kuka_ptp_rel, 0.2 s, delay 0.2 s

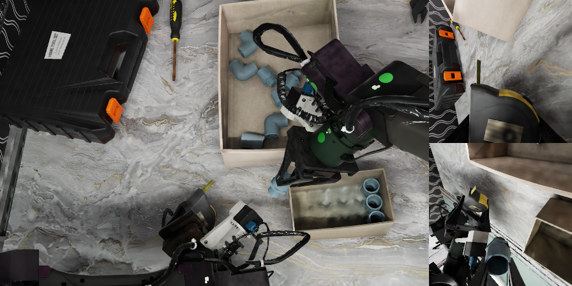R joints 39 100 79 -57 -38 30, 213 2 156, -27 58 -76, 13 -77 -63, 22. L joints -79 82 32 -43 -51 -28, 163 160 62, 76 20 -62, -45 -52 -73, 67. Camera -1 -5 868, 35 16 -92, 6 -99 -15

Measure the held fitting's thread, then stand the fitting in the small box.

R: PTP_REL {A1 1.00, A2 0.29, A3 -1.13, A4 2.24, A5 0.28, A6 1.18}
R: GRIP(11.5)
L: PTP_REL {A1 1.26, A2 -8.31, A3 -3.12, A4 4.20, A5 5.57, A6 26.06}
L: GRIP(48.1)
